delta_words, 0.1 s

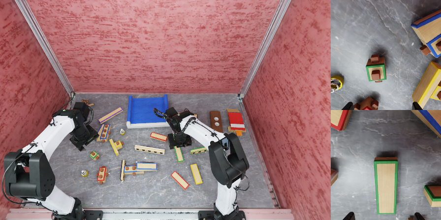R 70 816 436, 2 100 6, 98 -3 19, 58. L -363 777 426, -4 100 8, 64 -4 77, 58. Camera 893, 0 77 64, 100 0 0

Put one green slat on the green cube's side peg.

R right 3 down 9 near 8 tipnear 3 ccw 1 tipleft 1 close 1 L left 1 down 23 near 11 tipnear 3 ccw 4 tipright 2 close 1
